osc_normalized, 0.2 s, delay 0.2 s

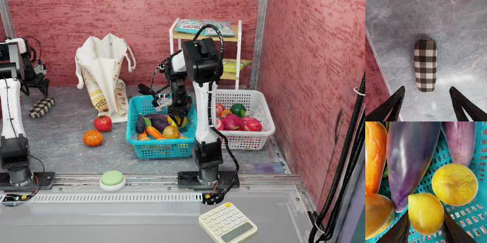R 305 -220 60, 11 -9 -99, 93 -34 13, 53. L 484 411 95, 21 -5 -98, -18 -98 1, 84. Camera -861 -207 761, 86 -1 -52, -1 -100 0

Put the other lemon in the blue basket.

[0.000, 0.000, 0.000, 0.007, -0.002, 0.006, -0.41, 0.000, 0.000, 0.000, 0.000, 0.000, 0.000, -0.75]
